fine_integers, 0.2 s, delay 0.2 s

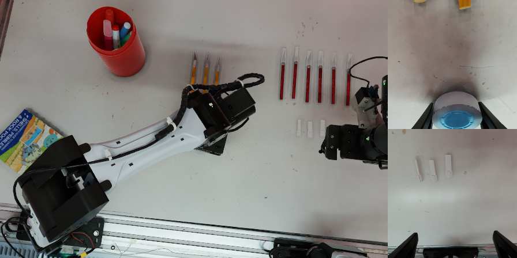R 248 -317 114, -2 -1 -100, 0 -100 1, 92. L 247 -9 20, -1 -1 -100, -15 -99 1, 51. Camera 140 4 746, 18 2 -98, 11 -99 0
24768,-31718,11414,31350,-3,-258,9202,24700,-855,1973,31261,-2307,-180,5136

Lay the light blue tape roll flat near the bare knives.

24766,-31725,11411,31352,-1,-284,9246,24620,-748,1867,31296,-2302,-220,1739
